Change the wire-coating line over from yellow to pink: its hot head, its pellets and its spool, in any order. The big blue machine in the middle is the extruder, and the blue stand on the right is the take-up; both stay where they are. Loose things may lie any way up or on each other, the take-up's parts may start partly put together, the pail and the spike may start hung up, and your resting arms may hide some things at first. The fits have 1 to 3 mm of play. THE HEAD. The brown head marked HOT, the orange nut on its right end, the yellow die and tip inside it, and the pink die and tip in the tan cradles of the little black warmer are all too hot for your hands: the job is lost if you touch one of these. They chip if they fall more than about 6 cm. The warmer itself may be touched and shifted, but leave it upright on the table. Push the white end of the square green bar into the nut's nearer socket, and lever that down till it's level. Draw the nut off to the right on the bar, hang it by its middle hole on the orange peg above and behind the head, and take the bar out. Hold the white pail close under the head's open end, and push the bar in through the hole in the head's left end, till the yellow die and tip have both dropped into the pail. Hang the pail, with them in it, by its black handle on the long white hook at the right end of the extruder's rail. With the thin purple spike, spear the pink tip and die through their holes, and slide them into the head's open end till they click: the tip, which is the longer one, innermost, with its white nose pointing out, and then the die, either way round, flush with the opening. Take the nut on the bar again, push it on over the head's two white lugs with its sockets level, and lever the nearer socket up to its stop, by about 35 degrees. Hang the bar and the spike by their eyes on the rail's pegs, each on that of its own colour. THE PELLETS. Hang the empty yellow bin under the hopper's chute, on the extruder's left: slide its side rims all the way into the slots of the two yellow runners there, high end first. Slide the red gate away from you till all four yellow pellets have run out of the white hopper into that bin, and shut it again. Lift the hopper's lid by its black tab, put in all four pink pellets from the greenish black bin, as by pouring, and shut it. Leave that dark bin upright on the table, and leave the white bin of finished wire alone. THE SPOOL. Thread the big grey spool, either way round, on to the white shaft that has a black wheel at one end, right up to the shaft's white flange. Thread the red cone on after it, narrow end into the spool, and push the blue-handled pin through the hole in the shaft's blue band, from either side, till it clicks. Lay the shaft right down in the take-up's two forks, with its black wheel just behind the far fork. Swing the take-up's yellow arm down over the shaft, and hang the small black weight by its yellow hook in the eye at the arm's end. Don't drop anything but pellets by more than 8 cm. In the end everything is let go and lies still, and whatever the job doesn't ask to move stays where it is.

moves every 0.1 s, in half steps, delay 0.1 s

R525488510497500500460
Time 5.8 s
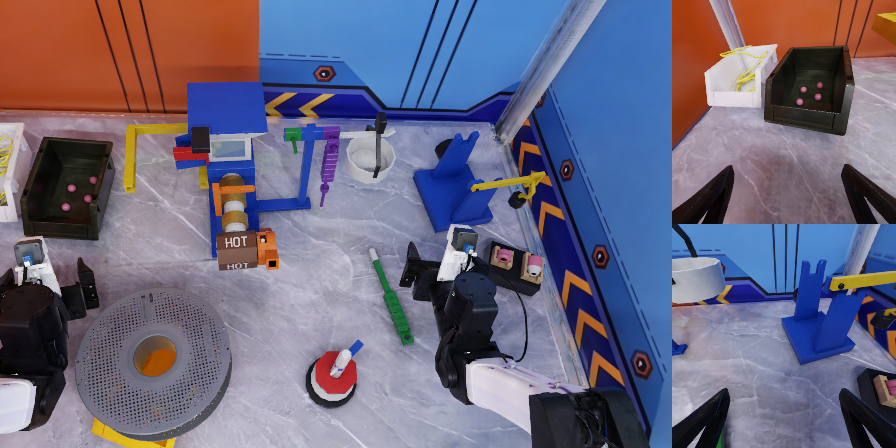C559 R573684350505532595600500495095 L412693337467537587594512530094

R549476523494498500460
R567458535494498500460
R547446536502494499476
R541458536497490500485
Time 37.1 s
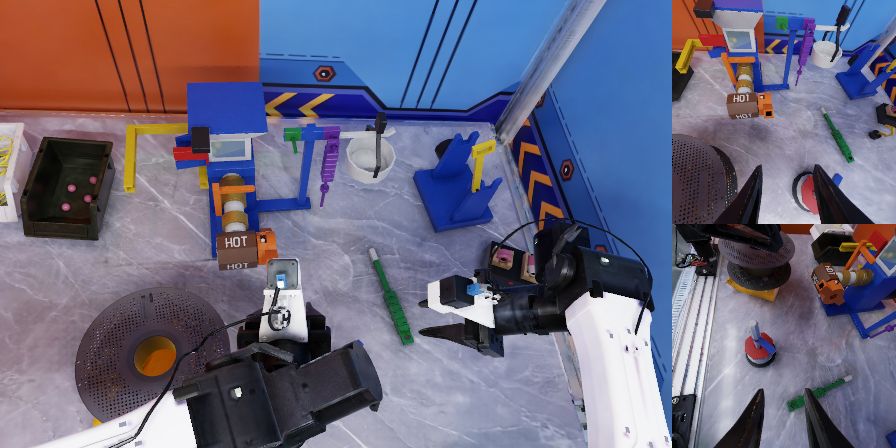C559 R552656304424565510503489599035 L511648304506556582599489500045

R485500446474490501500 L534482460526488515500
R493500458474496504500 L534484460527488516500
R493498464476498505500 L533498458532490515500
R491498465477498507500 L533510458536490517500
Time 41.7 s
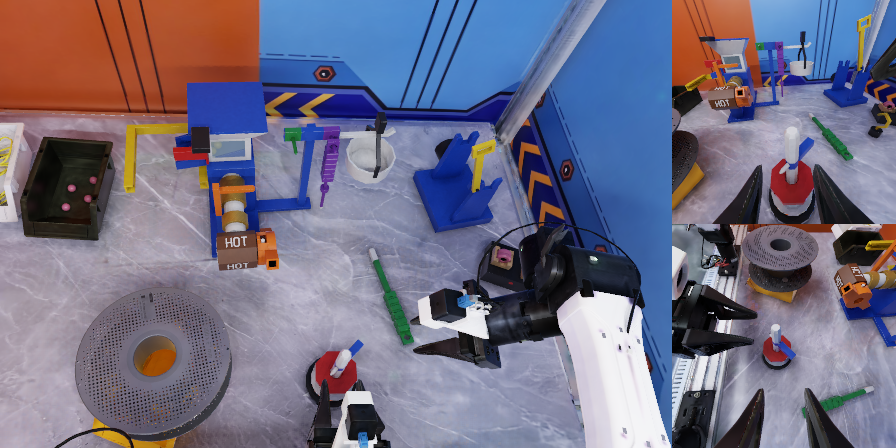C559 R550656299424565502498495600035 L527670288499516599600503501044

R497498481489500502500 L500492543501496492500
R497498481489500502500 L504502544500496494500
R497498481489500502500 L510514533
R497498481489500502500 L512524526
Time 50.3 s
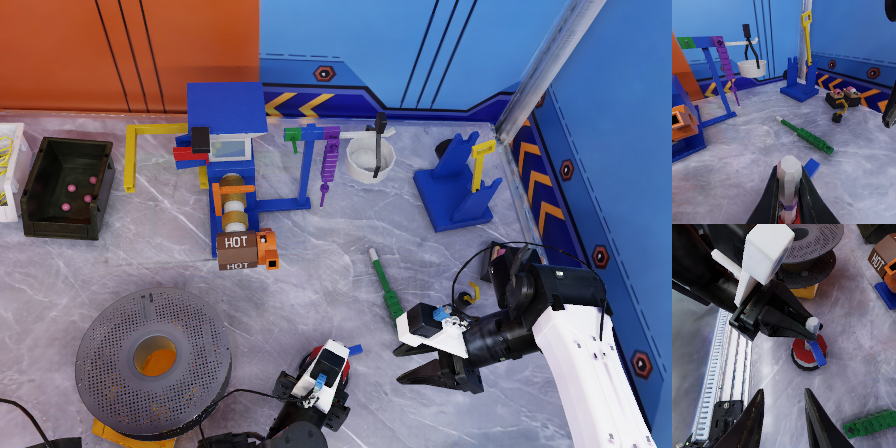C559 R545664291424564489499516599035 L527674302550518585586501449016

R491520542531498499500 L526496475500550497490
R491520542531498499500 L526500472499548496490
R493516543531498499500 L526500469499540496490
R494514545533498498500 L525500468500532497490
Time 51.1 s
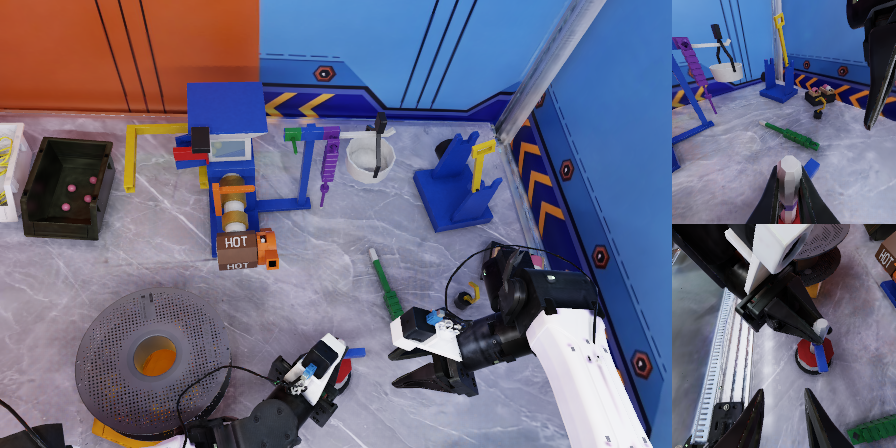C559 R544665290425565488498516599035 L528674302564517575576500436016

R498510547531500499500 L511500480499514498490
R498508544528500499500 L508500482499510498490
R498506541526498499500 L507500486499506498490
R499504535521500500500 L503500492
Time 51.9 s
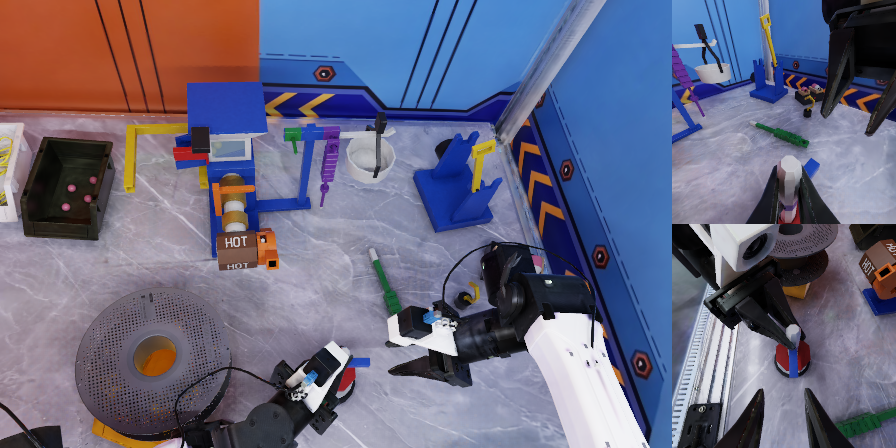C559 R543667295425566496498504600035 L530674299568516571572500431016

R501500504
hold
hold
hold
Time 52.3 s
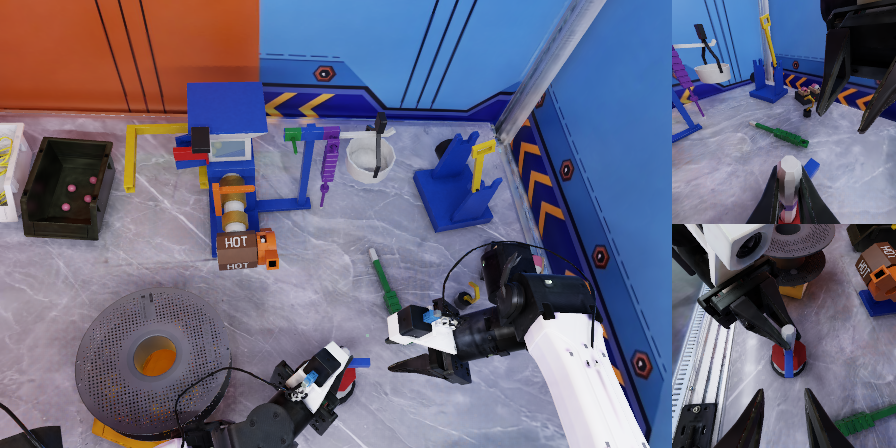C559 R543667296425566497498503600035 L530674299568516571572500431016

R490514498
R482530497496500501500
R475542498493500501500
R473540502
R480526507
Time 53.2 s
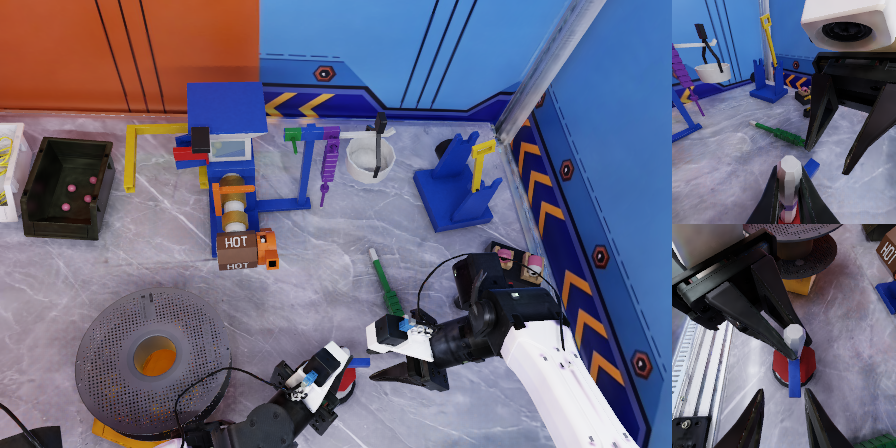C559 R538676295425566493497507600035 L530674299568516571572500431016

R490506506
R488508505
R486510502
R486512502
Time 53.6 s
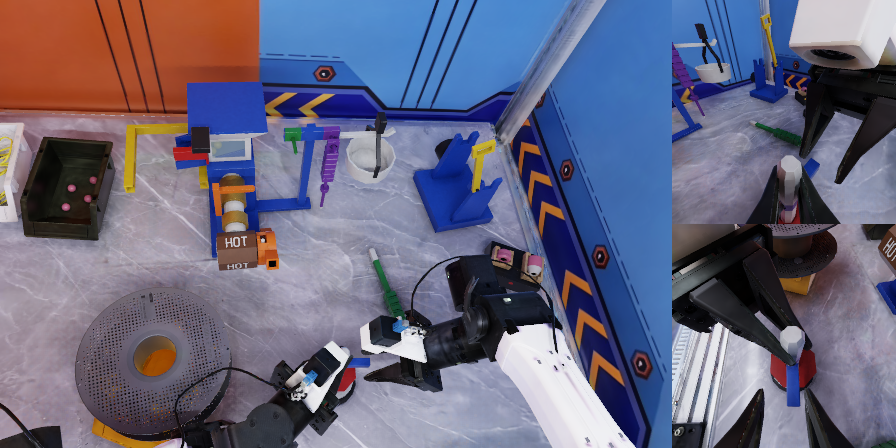C559 R536678295425566493497507600035 L530674299568516571572500431016

R489508502
R493504504
R495500504
R498498504
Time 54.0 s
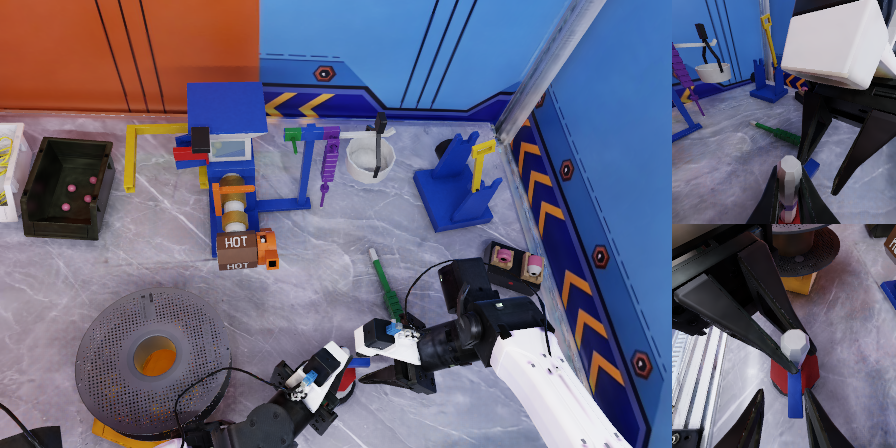C559 R535679295425565494498507600035 L530674299568516571572500431016

hold
hold
hold
hold
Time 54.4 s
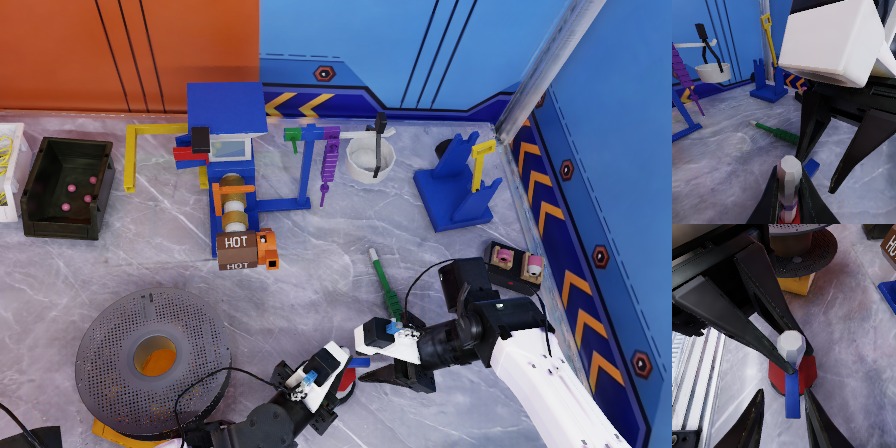C559 R535679295424565495498506600035 L530674299568516571572500431016

hold
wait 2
R497502505
R496502511503500500500
R496504514
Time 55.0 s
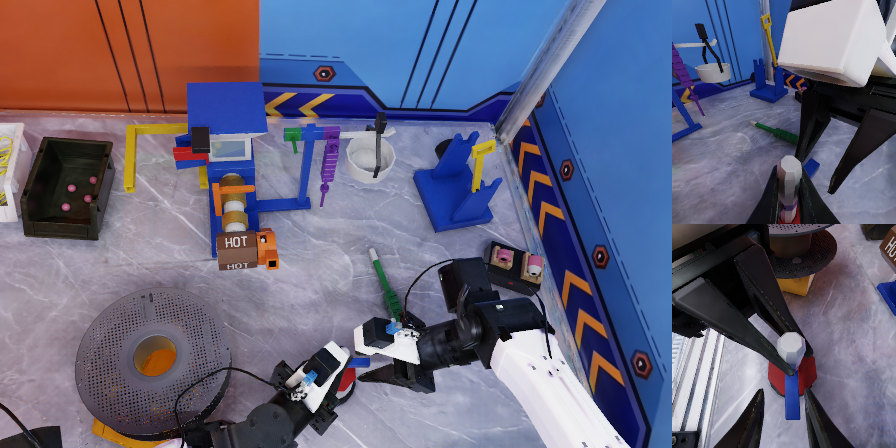C559 R535679296424565495498505600035 L530674299568516571572499431016

R498504513
R498504510
R498504507
R500504506
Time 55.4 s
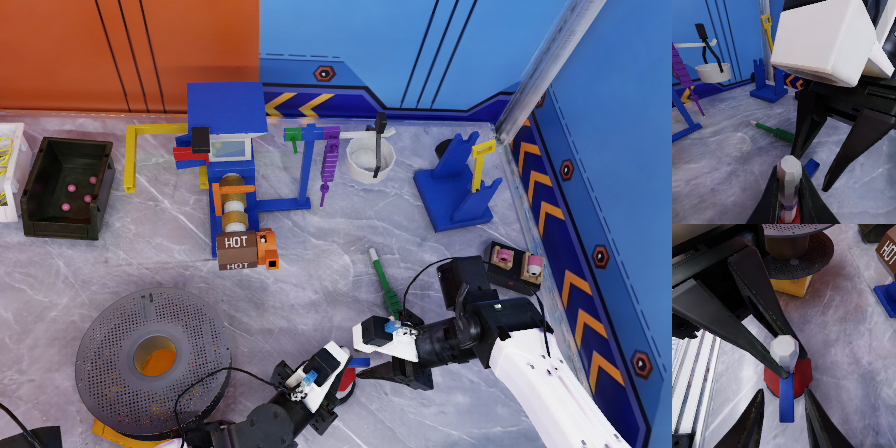C559 R534679297424565496498504600035 L530674299568516571572499431016

R500502503
R500504503
hold
hold
hold
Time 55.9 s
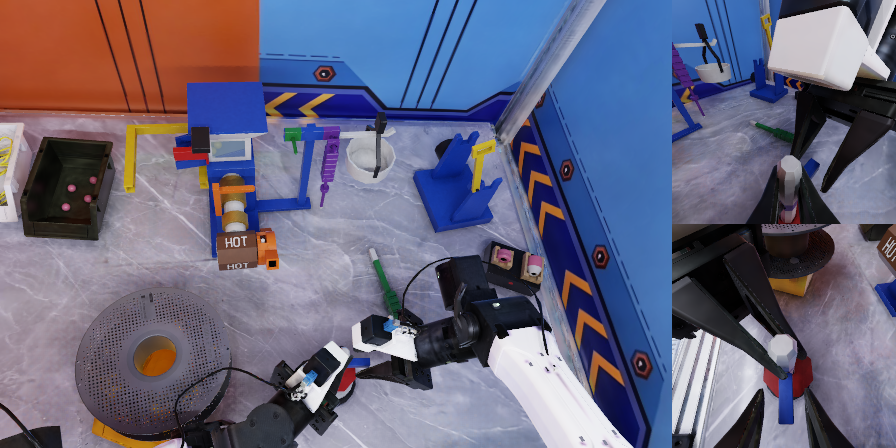C559 R534680297424565496498505600035 L530674299568516571572499431016

hold
hold
R501498502503500500465
R501498502503500500465
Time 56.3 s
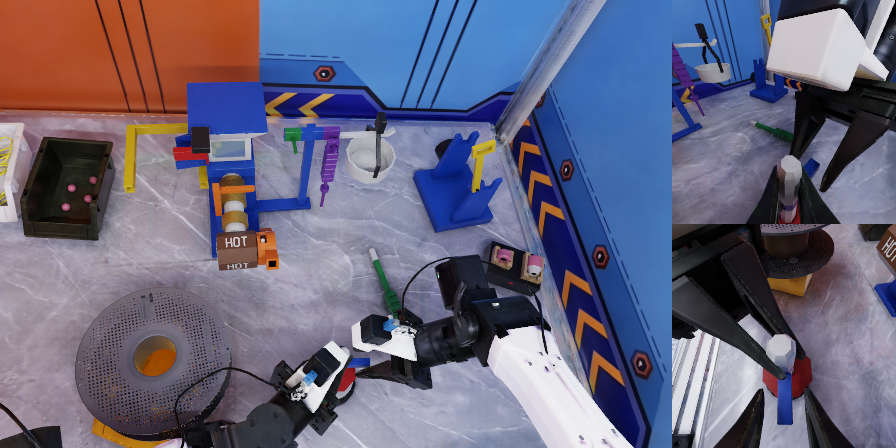C559 R534680297424565496498505600016 L530674299568516571572499431016

R501498502503500500484
R501498502502500499489
R501498502502500499490
R501498502503500500490
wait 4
R507498502
R513500502
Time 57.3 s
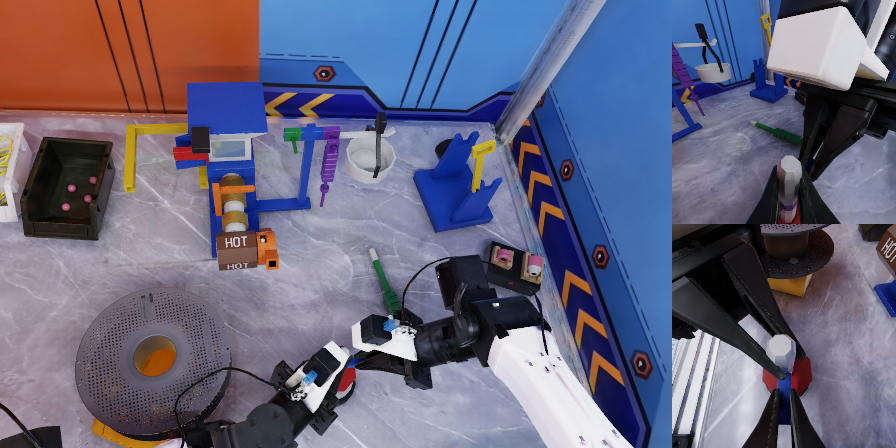C559 R534680297424565496498504600011 L530674299568516571572499431016

R511500501500502500490
R513500500
R514498501
R517498501
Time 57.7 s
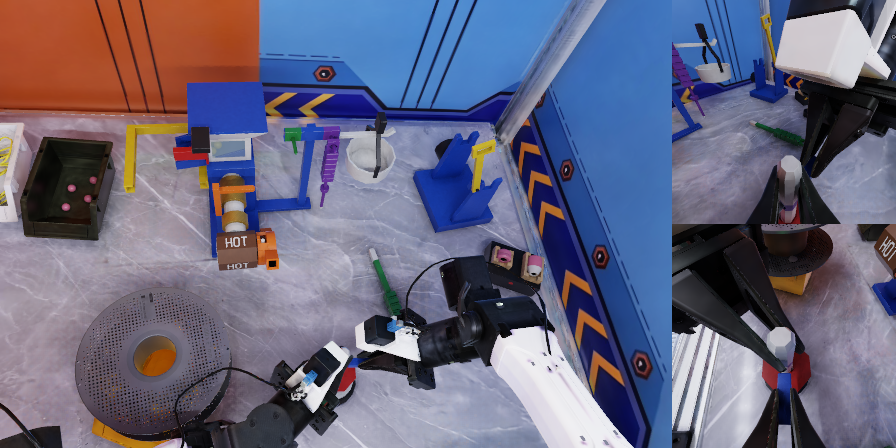C559 R536680297424565497499504600011 L530674299568516571572499431016

R520498501
R520498501
R520498501
R518498503
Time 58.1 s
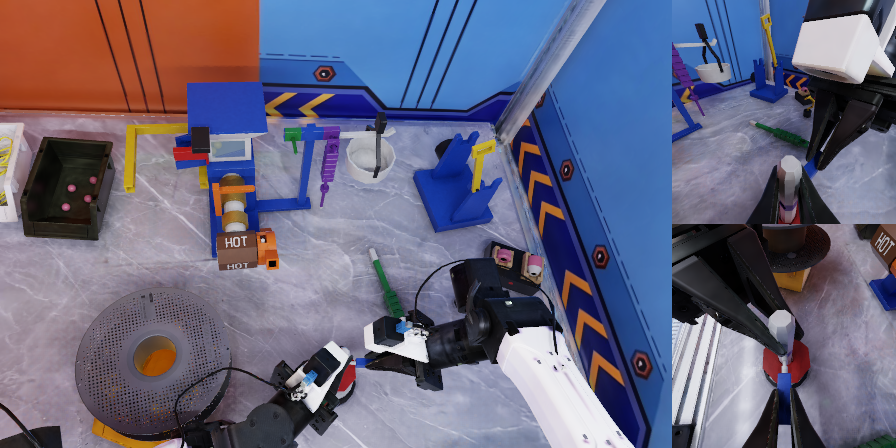C559 R539680297424565498500503600011 L530674299568516571572499431016

R517498501
R518498503
R517498501
R518498500
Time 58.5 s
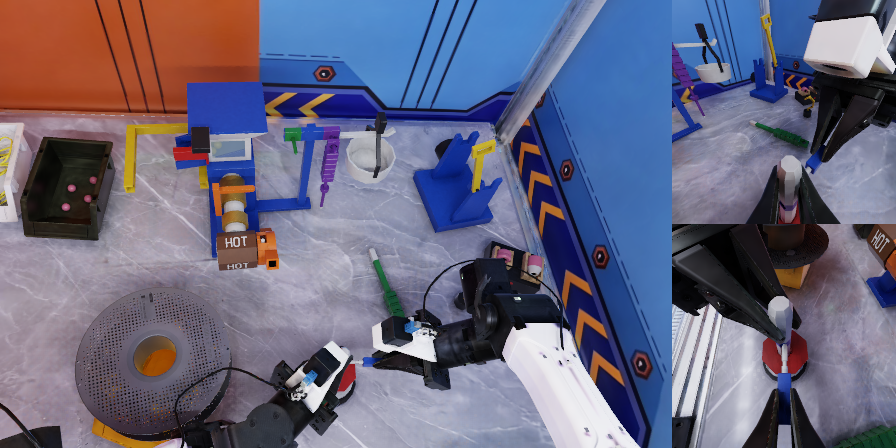C559 R542680298424565498500502600011 L530674299568516571572499431016

R517498498
R517500496
R516500494494498500490
R518500493494498500490
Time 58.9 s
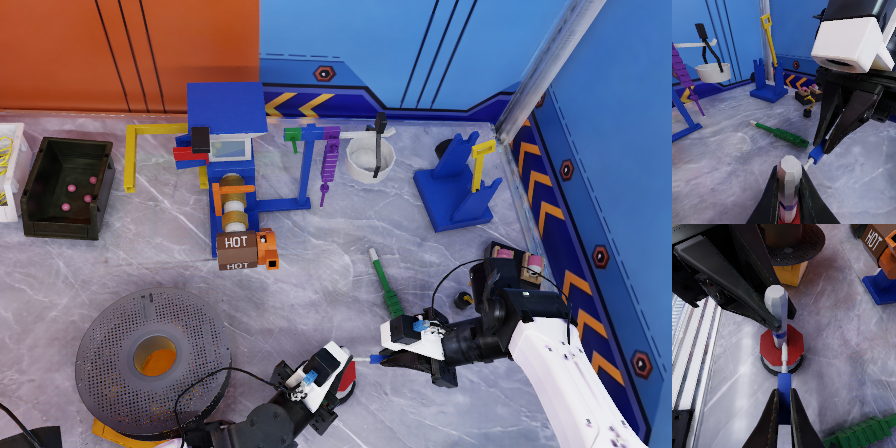C559 R544679298424565499500501600011 L530674299568516571572499431016

R518500493494498500490
R518500493493498498490
R519500491492498499490
R518500493492498499490
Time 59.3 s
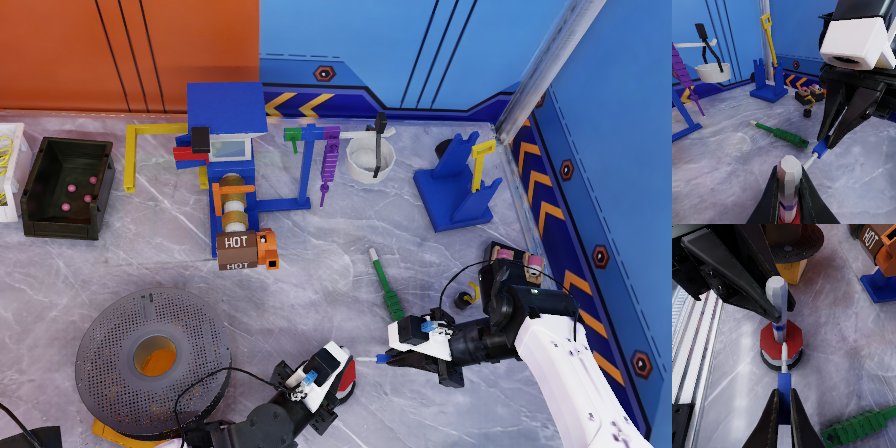C559 R547679298424565500500500600011 L530674299568516571572499431016

R513502491492498499490
R508502491492496497490
R505502490492498497490
R505502490490498498490
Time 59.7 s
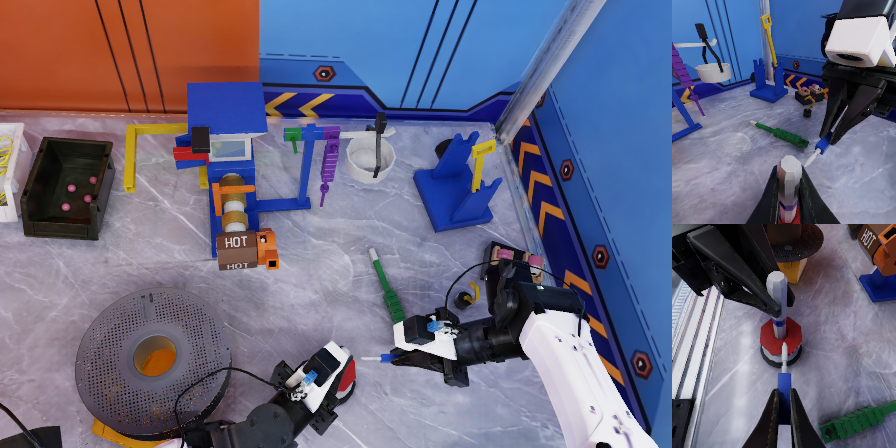C559 R548679299424565500499499600011 L530674299568516571572499431016

R505504490490500498490
R505504490490500498490
R503502492493500498490
R503502495
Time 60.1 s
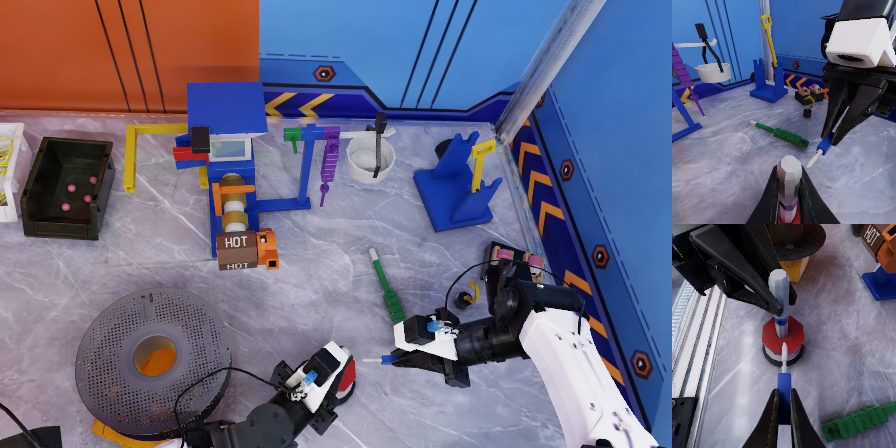C559 R548679298424565497499502600011 L530674299568516571572499431016

hold
hold
hold
hold
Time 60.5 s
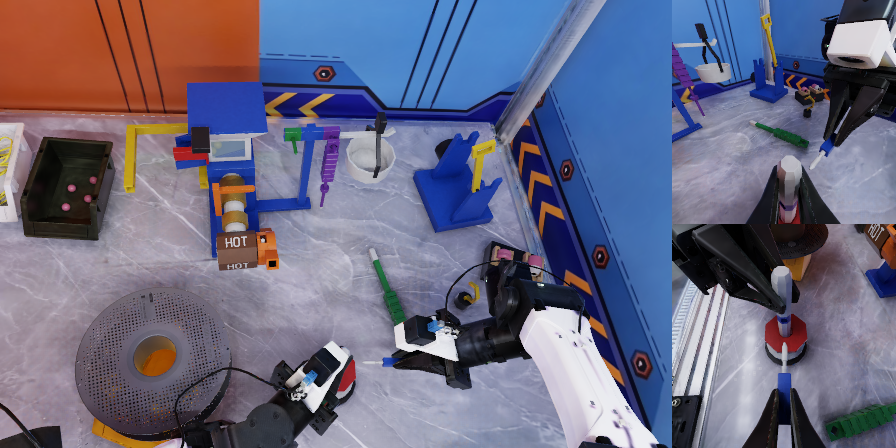C559 R548679297424565497499503600011 L530674299568516571572499431016

hold
L500500500500500500540
L500500500498502501540
L503494500502500499540
L504480502505500493533
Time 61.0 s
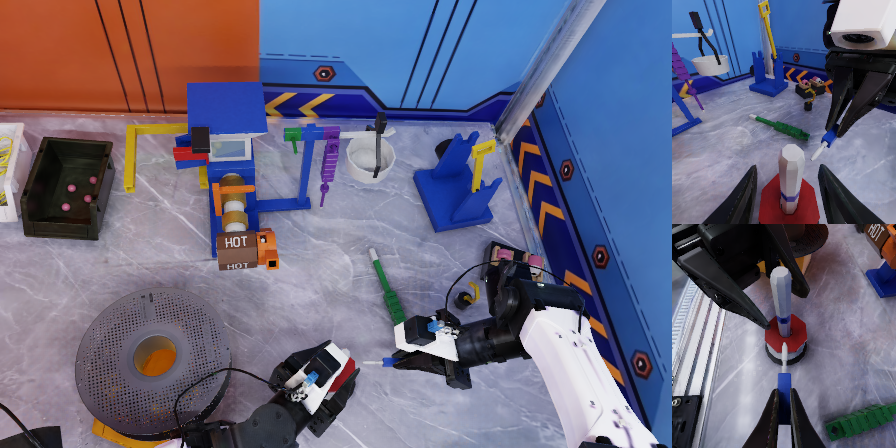C559 R549679297424565497499503600011 L529677298568522570572501431060

L505474503505500490526
L505474503505500490510
L505474503505500490500
L505476503503500492500
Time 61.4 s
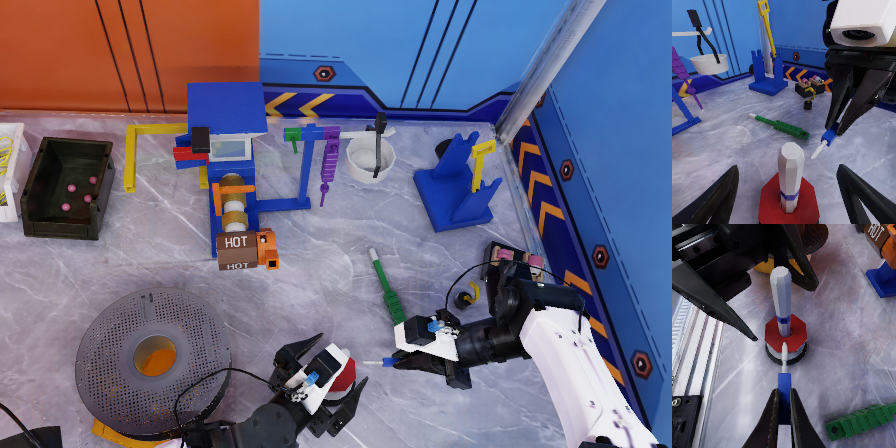C559 R549679297424565497499503600011 L529676298568520571572500431086

L503482503503500495500
L503488503
L503490503
L501492502
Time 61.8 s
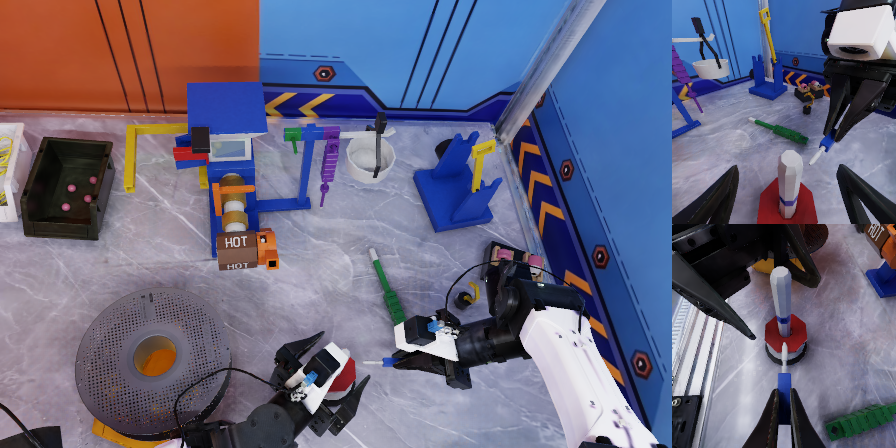C559 R549679297424565497499503600011 L529675298568518571572499431086

L501494502
L503494500
L503494500
L503494500
hold
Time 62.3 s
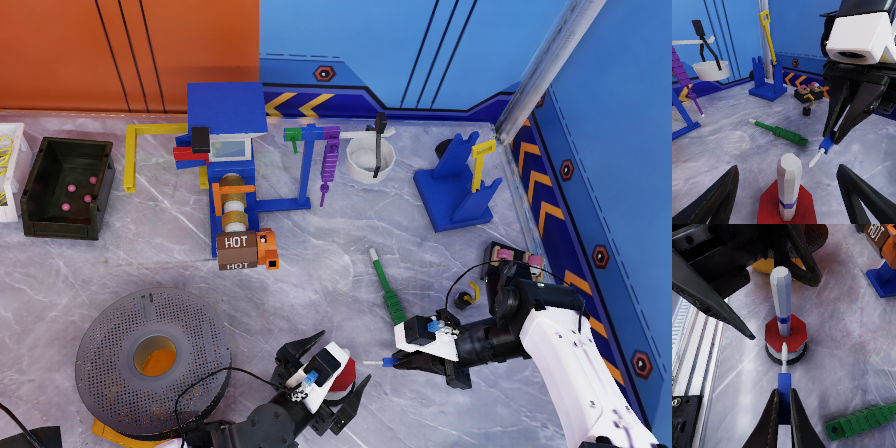C559 R549679297424565497499503600011 L530674298569517571572500430086

hold
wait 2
R521480500 L487506482
R545460500 L476512463
R544460499 L474516464
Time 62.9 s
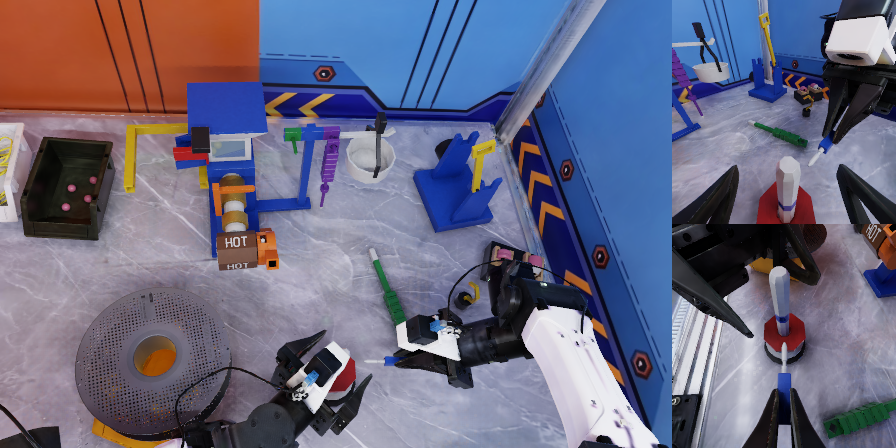C559 R552677299424565500501501600011 L530673297569517570571499430086

R544488502497504497490 L469534471492498507500
R546518508495510497490 L468544485488494510500
R553530518496514495490 L467552486486494515500
R556546525495522494490 L471564488481494521500
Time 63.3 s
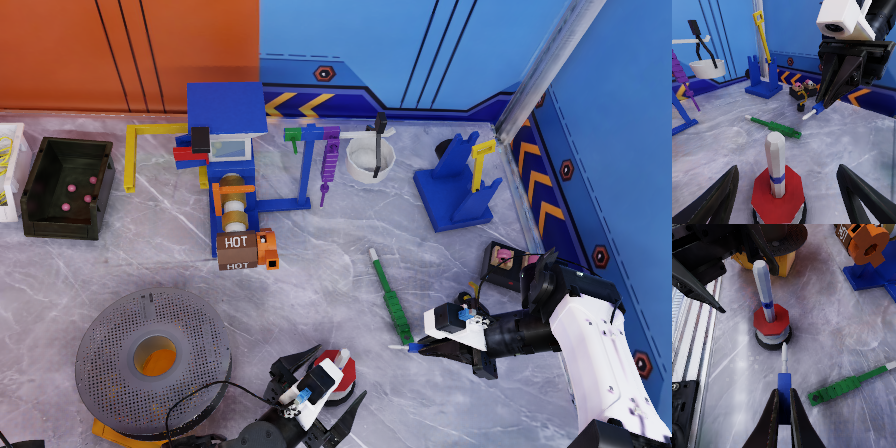C559 R560676302425566506508501600011 L527675293570519569570499429086

R555556527495526494490 L475574490478496527500
R549558523492526494490 L478576493477496528500
R551562525490528495490 L482558494483496523500
R554560532495530494490 L489538496488496513500
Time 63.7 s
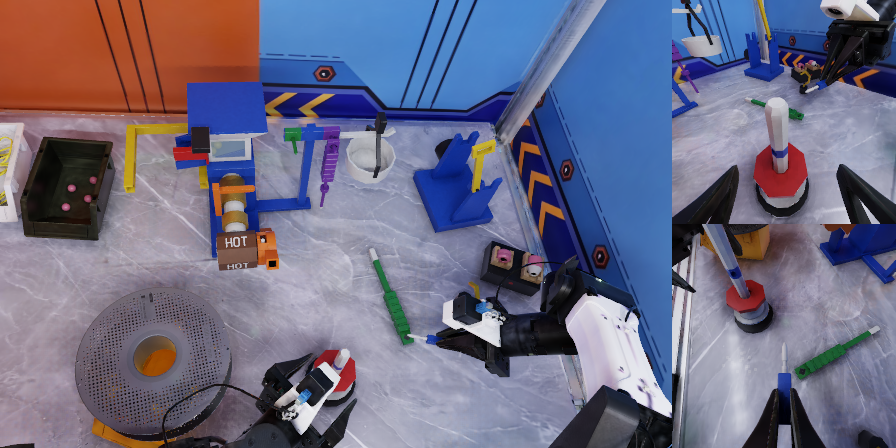C559 R569683308428567515522501598011 L525683291566532567571502429086

R552556532495528494490 L493522498492498507500
R549552532496528493490 L493514498494498502500
R542548530498524494490 L496512498
R537542524496522495490 L496510498
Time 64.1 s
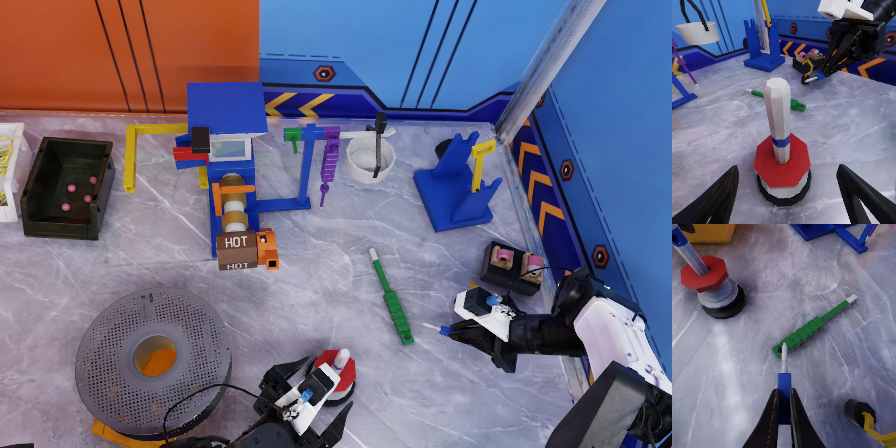C559 R577690314433569526536499593011 L525684291565535567571502430086

R530538519496518495490 L496510498
R523534514496514498490 L496506498
R514528507494510500490 L497504500
R508528501494508500490 L497504500
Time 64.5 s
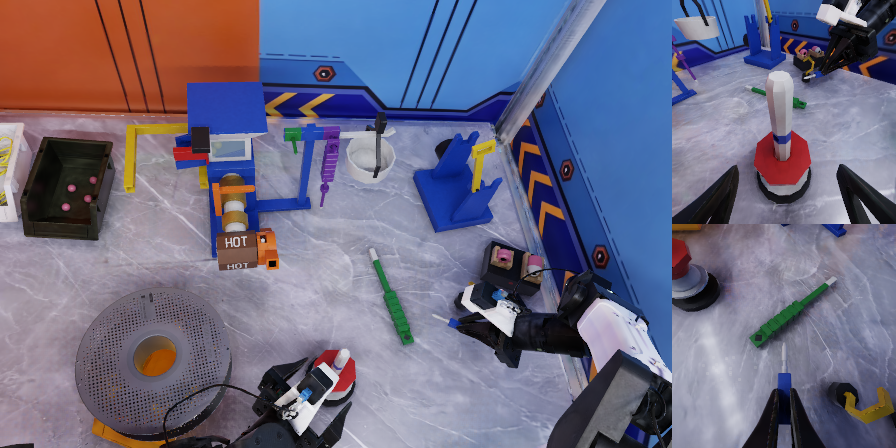C559 R582693317436570531542498591011 L524685291565536567572501430086

R502528496494504500490
R499530493494504500490
R499532493493502501490
R499532493494502500490
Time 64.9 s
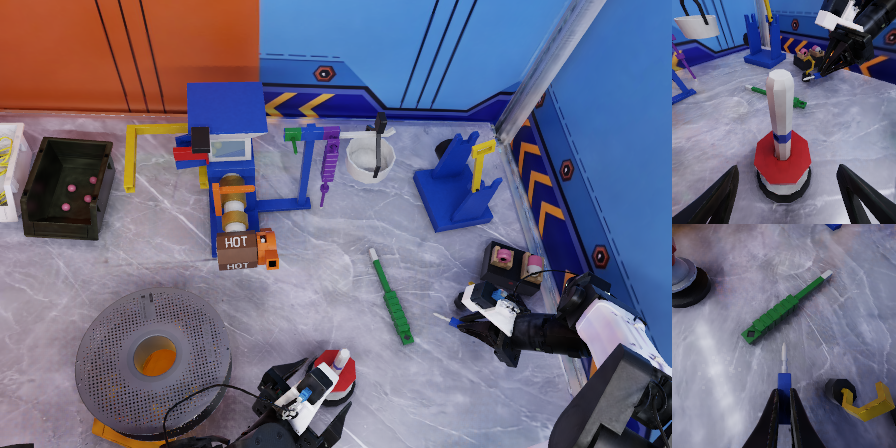C559 R583696318437571532543497590011 L524685291565536567572501430086

R499532493
R498526491
R498520491494502502490
R498516491494502502490
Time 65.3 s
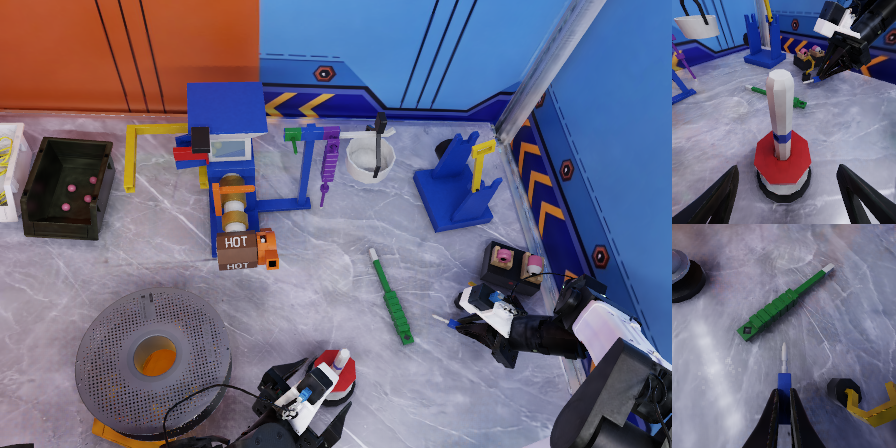C559 R583698319437571533543497590011 L524685291565536567572501430086

R496514490494502502490
R495512491
R494510490
R495510491
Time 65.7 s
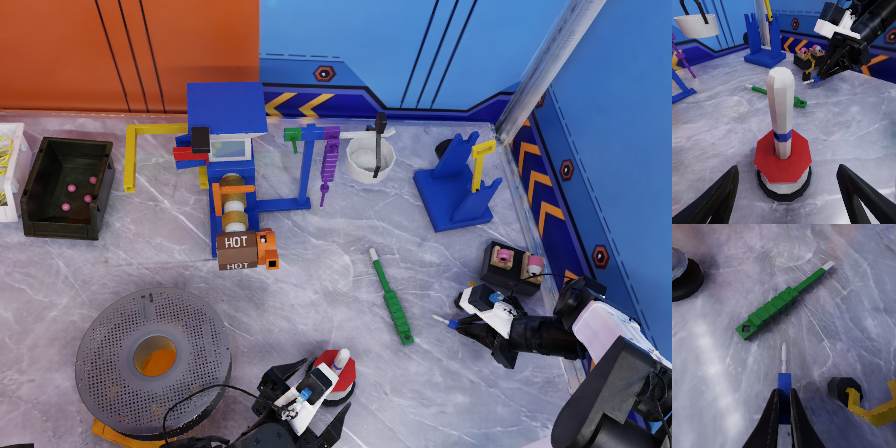C559 R583699318437571532544498590011 L524686291565537567572501430086

R496506493
R499504496
hold
hold
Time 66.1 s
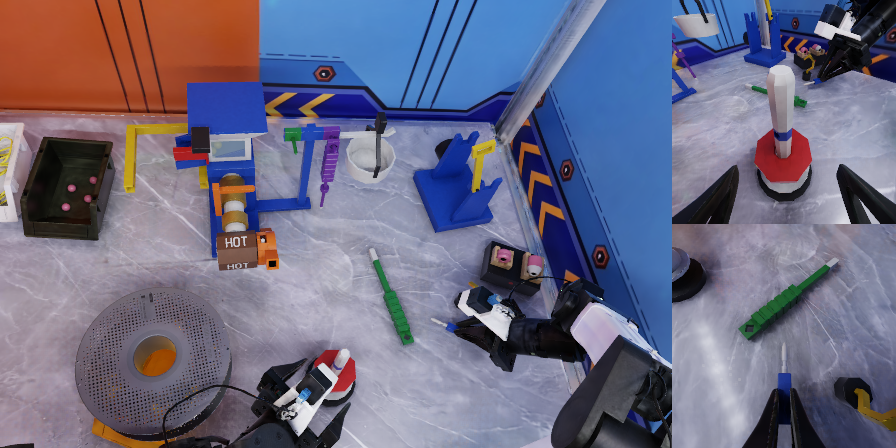C559 R583700317437571531544499590011 L524686291565537567572501430086

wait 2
R500506500
R498512501
R498514501
R498516501500502497490
R500516503
R500514503
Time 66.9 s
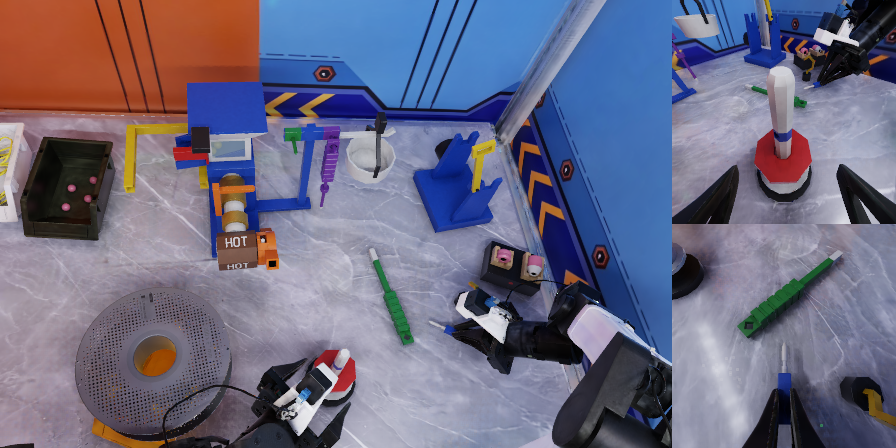C559 R582703317437571531545501589011 L524686291565536567572501430086

R502512506
R502514506
R501514504
R500516503
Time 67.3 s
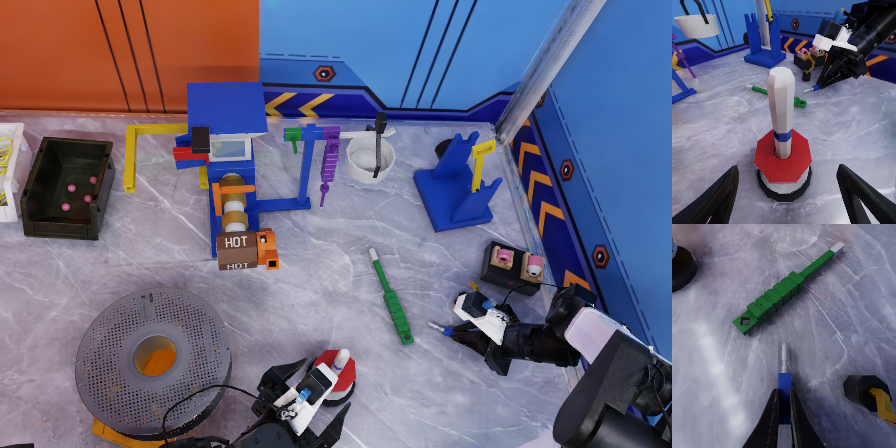C559 R583705317438572532545500589011 L524686291565536567572501430086

R498516504
R498514504
R500508503
R501506504
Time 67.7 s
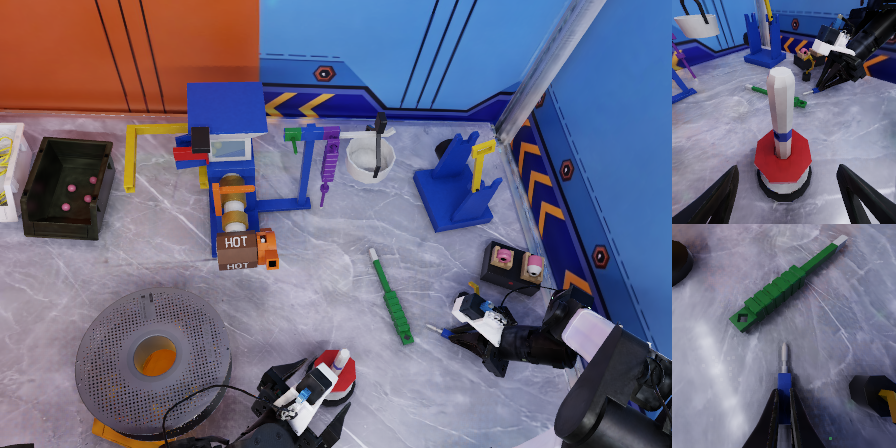C559 R583706317438571532546500589011 L524686291565536567572501430086

R501506504
R500506503
R501506504
R501506504
R500500500500500500490
R500500500
